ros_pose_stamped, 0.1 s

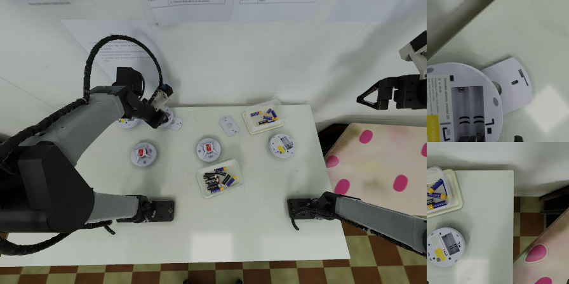R 271 -352 305, 44 0 -90, 2 -100 1, 93. L 342 261 82, 28 -26 -92, -64 -76 2, 27. Camera 45 73 627, 34 -1 -94, -1 -100 1
right_pose: {position: {x: 0.2713, y: -0.3517, z: 0.3047}, orientation: {x: 0.974, y: 0.010, z: 0.225, w: 0.000}}
right_gripper: {position: 0.0932}
left_pose: {position: {x: 0.3421, y: 0.2613, z: 0.0816}, orientation: {x: 0.922, y: -0.335, z: 0.180, w: 0.075}}
left_gripper: {position: 0.0273}

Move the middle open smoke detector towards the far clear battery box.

left_pose: {position: {x: 0.3492, y: 0.2587, z: 0.0686}, orientation: {x: 0.925, y: -0.323, z: 0.185, w: 0.071}}
left_gripper: {position: 0.0272}
